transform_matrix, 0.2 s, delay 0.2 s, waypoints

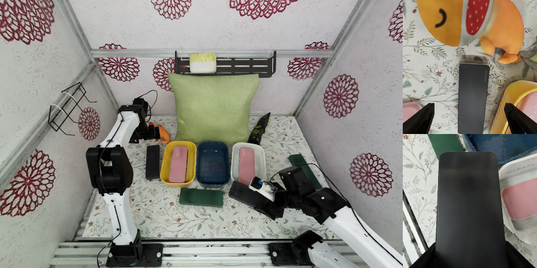R 164 -171 125, 26 47 -84, 88 -47 1, 70. L 464 325 122, 21 7 -98, 19 -98 -2, 86. Camera -57 58 793, 64 0 -77, -1 -100 0
right matrix: 0.395 0.881 0.261 0.164 0.744 -0.473 0.471 -0.171 0.538 0.008 -0.843 0.125; gripper: 0.070
left matrix: 0.959 0.194 0.208 0.464 0.184 -0.981 0.066 0.325 0.217 -0.025 -0.976 0.122; gripper: 0.086

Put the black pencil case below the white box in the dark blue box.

right matrix: 0.375 0.892 0.252 0.161 0.737 -0.451 0.504 -0.167 0.563 -0.003 -0.826 0.135; gripper: 0.058
left matrix: 0.984 0.157 0.081 0.444 0.156 -0.988 0.020 0.326 0.083 -0.007 -0.997 0.054
